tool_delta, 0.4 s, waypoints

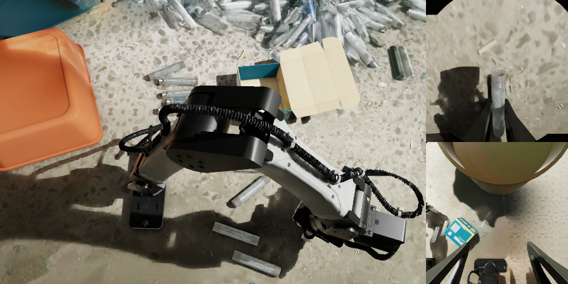R 124 442 -277, 44 90 -1, -1 0 -100, 94. L 221 735 154, 10 98 19, 84 1 -54, 20. Camera 750, 0 91 42, 100 0 0

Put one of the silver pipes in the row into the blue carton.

L521488452500500494489
